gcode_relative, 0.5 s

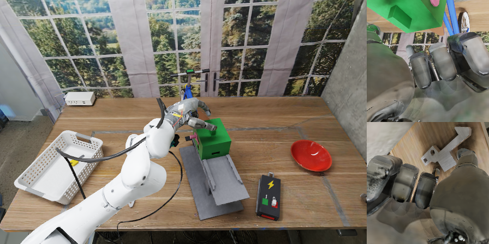R 433 -657 15, 12 -48 -87, -97 -25 1, 44, tips -41 -139 239, -39 -196 241, -11 -149 138, 9 -149 135, 27 -154 126. L 562 -22 316, 18 -62 -77, 96 29 -1, 53, tips -58 136 235, -58 199 234, -27 152 133, -6 155 129, 17 164 122. Camera 30 38 850, 70 4 -71, 5 -100 0

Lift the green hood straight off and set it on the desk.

T1 G91 G1 X3.3 Y0.1 Z1.4 A-0.1 B-0.1 C0.1 S42.5
T2 G91 G1 X0.0 Y0.0 Z0.0 A0.0 B0.0 C0.0 S56.2
